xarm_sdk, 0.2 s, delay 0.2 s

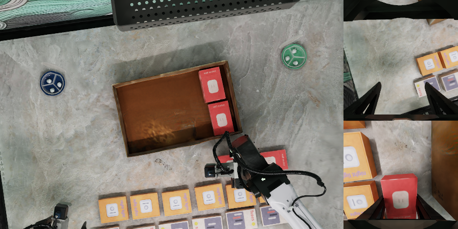R 290 -130 43, 9 22 -97, 99 -7 7, 58. L 205 344 117, 44 -15 -89, -31 -95 1, 90. Camera 406 35 1273, 4 -1 -100, -14 -99 0
right.set_servo_cartesian([290.3, -130.1, 42.6, 175.7, -13.0, 86.9])
right.set_gripper_position(531)
left.set_servo_cartesian([204.8, 344.2, 116.6, 179.5, -27.7, -17.7])
left.set_gripper_position(823)

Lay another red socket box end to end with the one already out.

right.set_servo_cartesian([283.2, -133.9, 21.5, 180.2, -10.4, 86.0])
right.set_gripper_position(700)
left.set_servo_cartesian([204.9, 344.2, 116.6, 179.6, -27.7, -17.8])
left.set_gripper_position(831)
